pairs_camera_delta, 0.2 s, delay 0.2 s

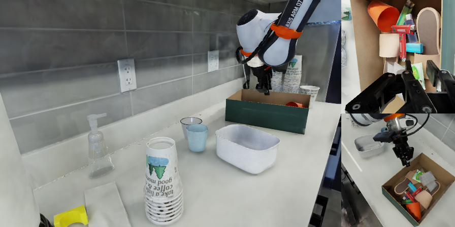R 409 -99 878, 49 60 64, -45 80 -40, 24. Camera 373, -4 -95 -32

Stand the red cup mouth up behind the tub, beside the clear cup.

position x=+103 y=-32 z=+52 rotation rx=+0.3 ry=+0.4 rz=-28.3 grip=+1
